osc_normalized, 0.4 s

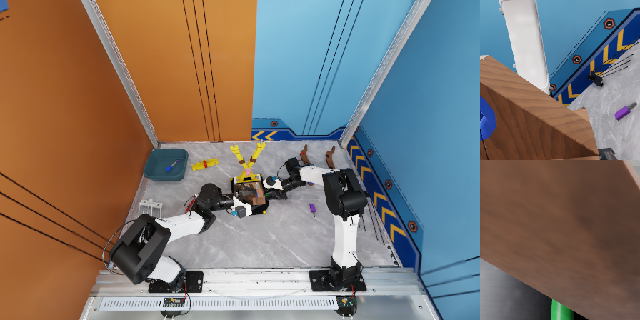R 353 -65 37, -13 83 -55, 99 17 1, 34. L 236 -11 226, 11 -99 3, -61 -9 -79, 48. Camera -129 51 876, 64 1 -76, 0 -100 -1

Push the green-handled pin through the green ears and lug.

[0.010, 0.006, 0.005, 0.013, -0.016, 0.000, 0.28, -0.005, -0.004, 0.002, -0.005, -0.002, 0.000, 0.01]
